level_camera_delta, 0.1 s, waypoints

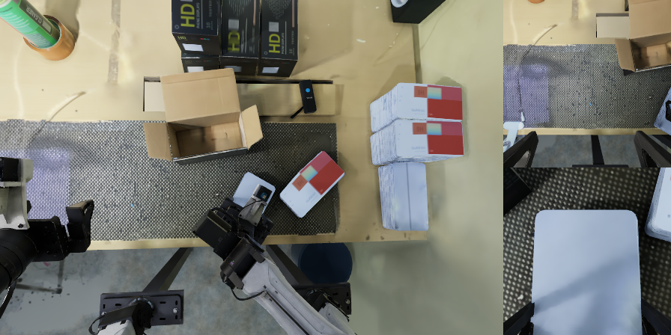R 53 727 -45, 17 89 43, 87 7 -48, 90. L -269 463 -24, -1 89 47, 100 0 1, 95. Camera 769, 9 99 9, 100 -9 0

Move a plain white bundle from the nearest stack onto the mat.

R495504513506504495459 L500500500500500500501
